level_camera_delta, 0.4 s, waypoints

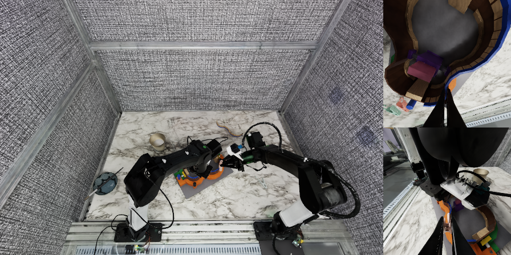R 145 733 387, -94 31 -11, -9 5 99, 12. L 38 802 366, 1 100 8, 84 3 -54, 2. Camera 880, 0 77 64, 100 0 0

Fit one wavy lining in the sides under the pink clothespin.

R482496501505499507488 L500500500500500500498
